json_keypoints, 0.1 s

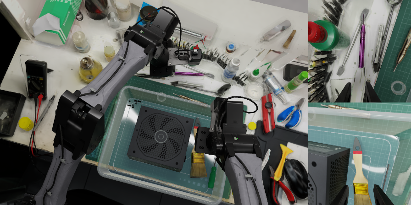R 314 -126 79, 20 21 -96, 16 -97 -18, 40. L 508 28 64, 20 -32 -93, -96 -27 -12, 24. Camera 117 -30 963, 28 8 -96, 27 -96 0
{"right": {"points": [289.6, -150.4, 193.8, 309.0, -96.6, 84.1, 318.4, -155.0, 73.5]}, "left": {"points": [483.7, 65.7, 174.9, 486.6, 21.7, 61.1, 528.8, 33.5, 66.2]}}

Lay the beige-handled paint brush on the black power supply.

{"right": {"points": [287.9, -147.8, 186.5, 304.6, -93.6, 76.7, 313.6, -150.6, 65.7]}, "left": {"points": [486.4, 56.9, 165.0, 485.7, 11.0, 52.1, 527.7, 20.9, 56.1]}}
